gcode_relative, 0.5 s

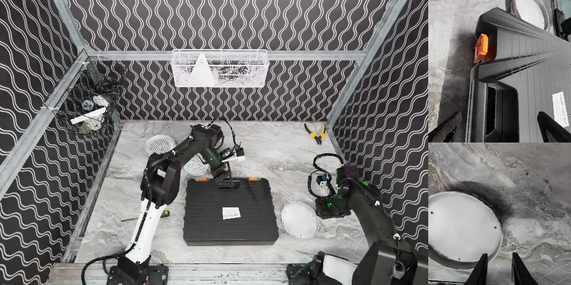R 199 -354 81, 15 2 -99, 9 -100 -1, 30. L 337 -14 95, -36 -58 -72, -88 -3 47, 91. Camera -123 48 879, 64 0 -77, 0 -100 0

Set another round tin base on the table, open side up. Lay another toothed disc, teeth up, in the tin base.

T1 G91 G1 X0.0 Y0.0 Z0.0 A0.0 B0.0 C0.0 S29.7
T2 G91 G1 X11.1 Y24.5 Z31.2 A3.1 B4.8 C20.6 S90.9
